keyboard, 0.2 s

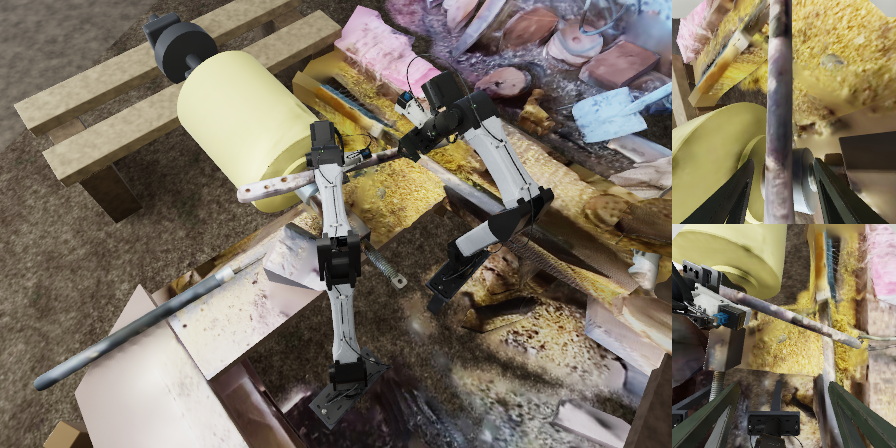R 198 896 722, -35 87 34, 70 0 71, 92. L -2 1046 741, 15 86 48, 34 41 -85, 63. Camera 1208, 0 88 48, 100 0 0

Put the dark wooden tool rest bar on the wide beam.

L> d1 x1
